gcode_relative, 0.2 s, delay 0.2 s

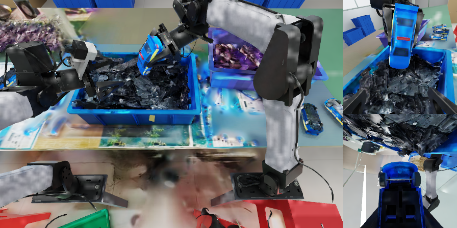R 327 64 238, -34 87 -35, -85 -44 -29, 50. L 292 167 213, 48 -86 -19, -88 -45 -19, 91. Camera -84 0 556, 54 -2 -84, -1 -100 1

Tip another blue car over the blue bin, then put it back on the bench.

T1 G91 G1 X1.3 Y2.6 Z-0.4 A1.0 B1.3 C-0.2 S7.1
T2 G91 G1 X-0.9 Y-5.4 Z0.3 A-0.4 B-0.6 C-0.6 S92.0
